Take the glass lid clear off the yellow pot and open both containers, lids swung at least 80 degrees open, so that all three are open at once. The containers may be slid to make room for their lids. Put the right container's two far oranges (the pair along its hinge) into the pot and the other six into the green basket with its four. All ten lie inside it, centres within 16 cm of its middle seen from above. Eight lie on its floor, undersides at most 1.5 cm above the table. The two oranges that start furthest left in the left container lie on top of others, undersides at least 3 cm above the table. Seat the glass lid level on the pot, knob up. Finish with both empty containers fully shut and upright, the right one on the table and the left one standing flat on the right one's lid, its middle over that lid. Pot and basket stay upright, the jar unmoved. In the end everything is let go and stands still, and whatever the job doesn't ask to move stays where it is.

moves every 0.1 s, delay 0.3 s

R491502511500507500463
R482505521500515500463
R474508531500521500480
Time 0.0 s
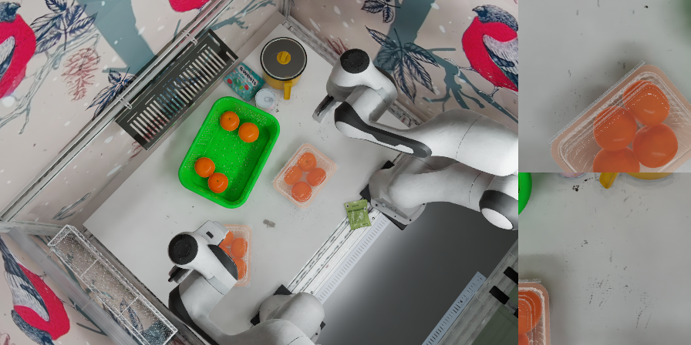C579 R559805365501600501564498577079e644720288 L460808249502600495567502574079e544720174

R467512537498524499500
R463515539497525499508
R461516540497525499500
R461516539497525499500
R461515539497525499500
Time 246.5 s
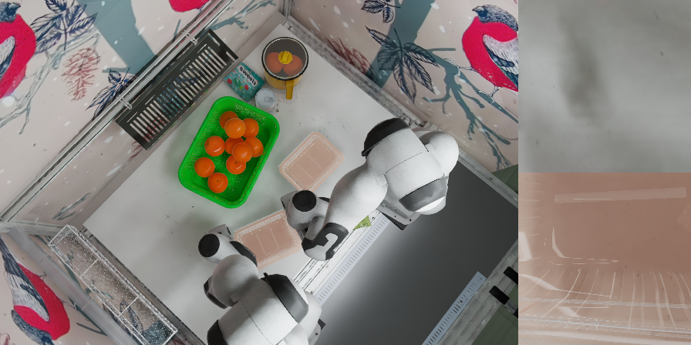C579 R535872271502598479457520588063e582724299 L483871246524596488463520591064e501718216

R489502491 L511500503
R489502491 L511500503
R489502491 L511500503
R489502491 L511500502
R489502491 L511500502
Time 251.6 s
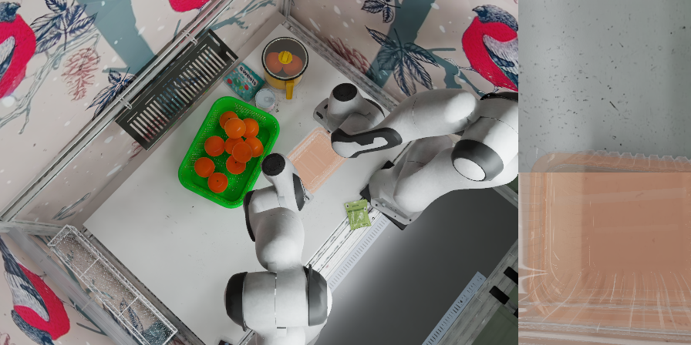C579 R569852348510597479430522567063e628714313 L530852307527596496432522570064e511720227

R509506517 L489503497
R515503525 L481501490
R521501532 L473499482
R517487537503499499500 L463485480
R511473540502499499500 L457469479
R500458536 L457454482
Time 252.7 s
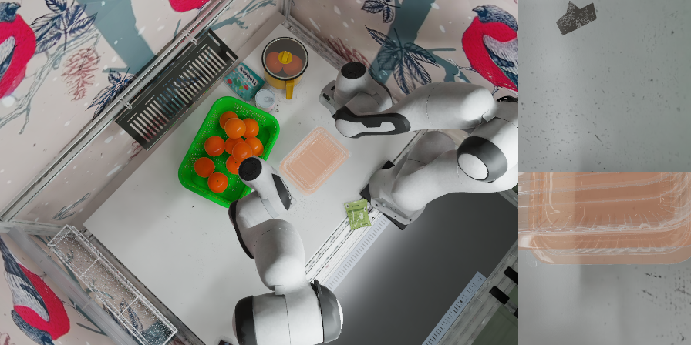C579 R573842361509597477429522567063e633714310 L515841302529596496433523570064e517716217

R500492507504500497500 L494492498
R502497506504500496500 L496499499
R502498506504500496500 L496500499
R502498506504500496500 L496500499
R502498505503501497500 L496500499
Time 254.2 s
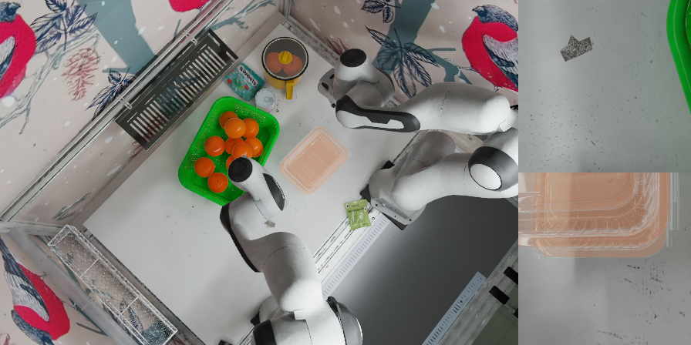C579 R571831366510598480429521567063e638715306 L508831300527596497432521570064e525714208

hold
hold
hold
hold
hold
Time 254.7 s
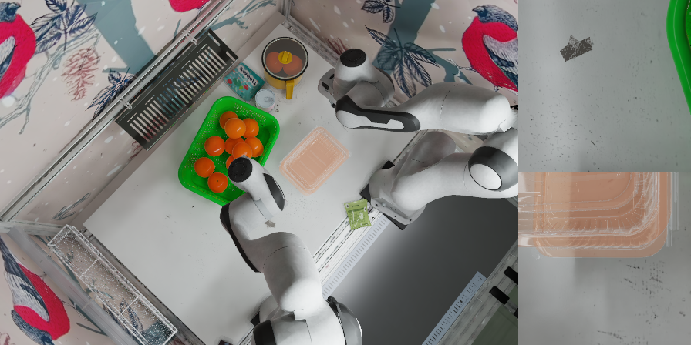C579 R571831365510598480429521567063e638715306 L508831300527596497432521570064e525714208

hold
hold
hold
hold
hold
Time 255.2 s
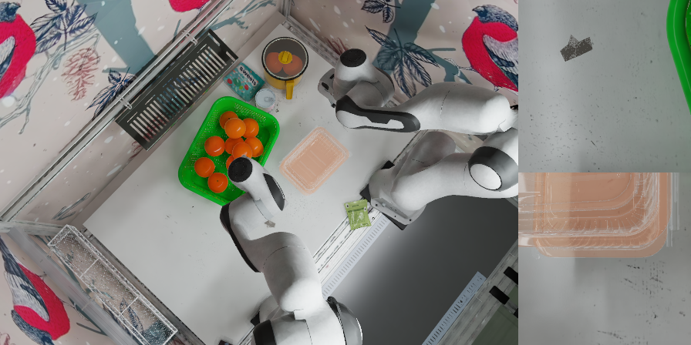C579 R571831365510598480429521567063e638715306 L508831300527596497432521570064e525714208

done
